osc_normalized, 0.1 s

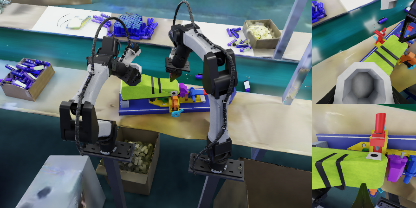R 295 8 154, -6 25 -97, 23 -94 -26, 0. L 253 166 202, 64 -34 -69, -50 -86 -4, 67. Camera -579 -89 970, 66 12 -74, 19 -98 0

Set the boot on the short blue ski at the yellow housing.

[-0.001, -0.001, -0.003, 0.001, 0.004, 0.001, 1.00, 0.000, 0.000, 0.000, 0.000, 0.000, 0.000, 0.44]
